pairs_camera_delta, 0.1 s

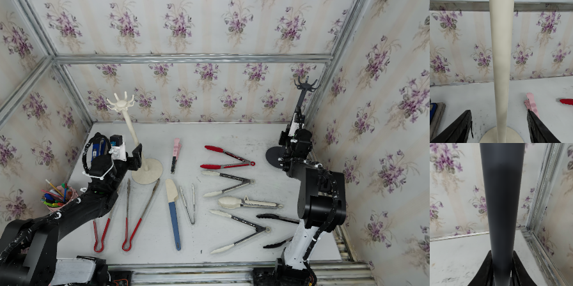R 323 -66 966, 15 -65 75, 99 13 -9, 18. L -312 12 857, 13 -68 72, 99 11 -8, 64. Camera 891, 2 -65 -76

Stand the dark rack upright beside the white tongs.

R: position x=-16 y=+14 z=-56 rotation rx=+2.9 ry=-0.3 rz=-1.1 grip=-18 | L: position x=-4 y=+15 z=-24 rotation rx=+0.4 ry=-0.1 rz=+0.1 grip=+1
